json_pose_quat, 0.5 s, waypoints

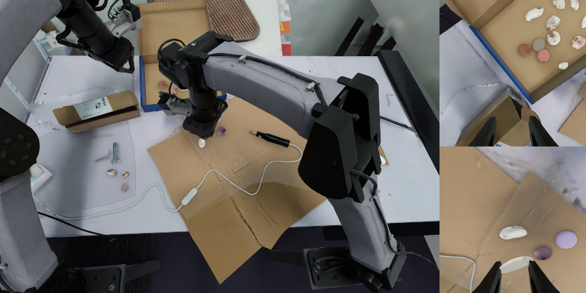R 342 10 68, 1 1 -100, 91 -42 1, 32. L 498 208 155, 27 -11 -96, -55 -83 -6, 38. Camera 61 7 564, 42 -6 -90, -7 -100 3
{"right": {"position": [0.342, 0.010, 0.068], "rotation": [0.001, 0.842, 0.539, 0.008], "gripper": 0.032}, "left": {"position": [0.498, 0.208, 0.155], "rotation": [0.012, 0.946, -0.288, 0.146], "gripper": 0.038}}

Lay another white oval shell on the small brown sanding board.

{"right": {"position": [0.334, 0.004, 0.084], "rotation": [-0.003, 0.843, 0.538, 0.002], "gripper": 0.029}, "left": {"gripper": 0.037}}
